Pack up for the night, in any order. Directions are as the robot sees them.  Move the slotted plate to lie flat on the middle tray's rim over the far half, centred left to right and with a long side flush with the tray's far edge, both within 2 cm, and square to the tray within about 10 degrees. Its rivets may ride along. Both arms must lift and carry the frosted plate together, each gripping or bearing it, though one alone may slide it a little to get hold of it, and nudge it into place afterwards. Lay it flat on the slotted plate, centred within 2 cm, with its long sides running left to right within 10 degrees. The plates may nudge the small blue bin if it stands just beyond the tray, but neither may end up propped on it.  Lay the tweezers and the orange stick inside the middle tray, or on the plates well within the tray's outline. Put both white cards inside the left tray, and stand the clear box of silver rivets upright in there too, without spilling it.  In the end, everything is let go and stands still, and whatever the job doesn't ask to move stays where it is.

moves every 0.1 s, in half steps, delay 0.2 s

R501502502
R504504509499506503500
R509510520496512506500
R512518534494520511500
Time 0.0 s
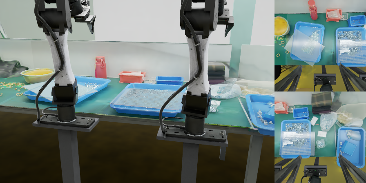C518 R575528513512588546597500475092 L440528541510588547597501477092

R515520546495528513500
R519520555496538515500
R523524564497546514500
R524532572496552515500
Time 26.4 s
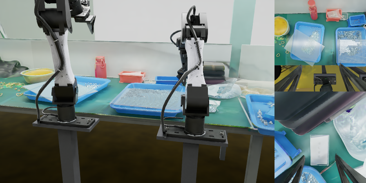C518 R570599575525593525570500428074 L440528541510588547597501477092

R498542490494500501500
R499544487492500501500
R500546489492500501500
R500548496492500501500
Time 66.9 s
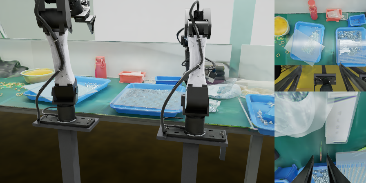C518 R568598554509600499460503409028 L440528541510588547597501477092

R496538506494502502500
R496530506
R497528503494502502500
R499528503494504502500
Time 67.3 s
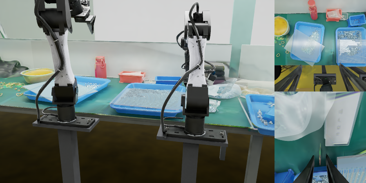C518 R568601554509600497460501408027 L440528541510588547597501477092

R499528503494504502500
R497526499494502502500
R498516501
R499506503
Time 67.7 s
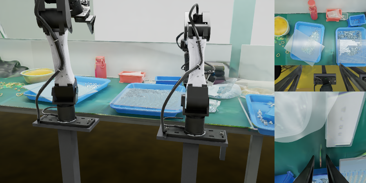C518 R568604554508600495459499409027 L440528541510588547597501477092

hold
hold
hold
hold
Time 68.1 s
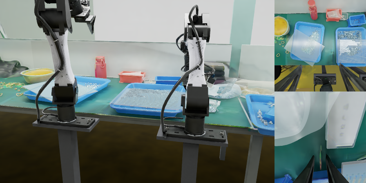C518 R567604554508600495459498409025 L440528541510588547597501477092

R502500499500500500495
R502500499500500500495
R500500500500500500494
R502500499500500500494
R500500500500500500494
R500500500500500500494
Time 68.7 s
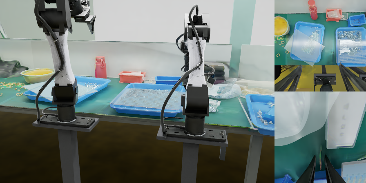C518 R567604554508600495459498409016 L440528541510588547597501477092

R502500499500500500495
R502500499500500500495
R502500499500500500495
hold
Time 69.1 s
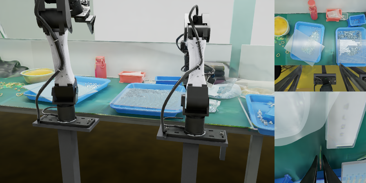C518 R567604554508600495459498409008 L440528541510588547597501477092

hold
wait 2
R502490504500500500507
R504478509
R519472505
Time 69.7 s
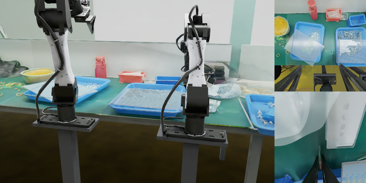C518 R567604554508600495459499409007 L440528541510588547597501477092

R535472496
R537472491
R538462497
R529442503
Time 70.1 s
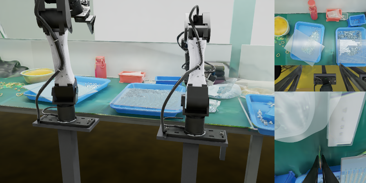C518 R570601554507600494458497409007 L440528541510588547597501477092

R523428503
R516428497
R514432492508498499500
R509446492508498499500
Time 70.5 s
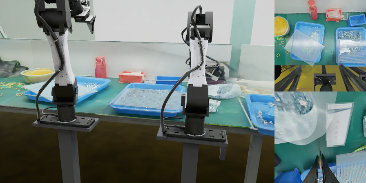C518 R573594554507599492458496409007 L440528541510588547597501477092

R509450496508500499500
R509456496508500499500
R508462499508500499500
R509462501508500499500
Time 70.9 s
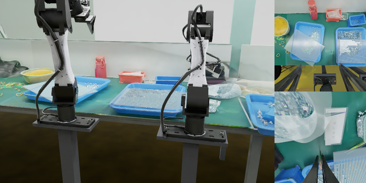C518 R573592553507599491459495409007 L440528541510588547597501477092

R509462501508500499500
R507466501507500497500
R505476502506500498500
R503490501
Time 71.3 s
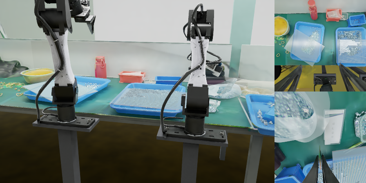C518 R574588553507600495458498409007 L440528541510588547597501477092

hold
hold
hold
hold
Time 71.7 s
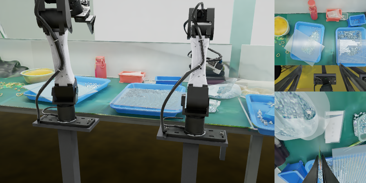C518 R574587553507600495459499409007 L440528541510588547597501477092

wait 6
R496494506
R491484510500498500500
R464486522500496500500
R435498526497492499500
R440512521496494500500
R426526521494494501500
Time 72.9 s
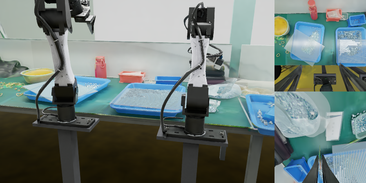C518 R571580556508600499461502408007 L440528541510588547597501477092

R422532520494496501500
R437532516494498501500
R429534517494496501500
R424540520494496501500
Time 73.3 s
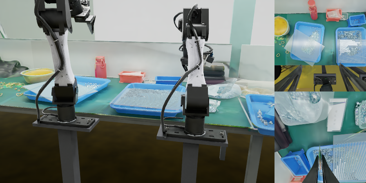C518 R561580559508600499465502406007 L440528541510588547597501477092

R437540516494498501500
R432548514492498501500
R428554515494498501500
R442550512494498501500
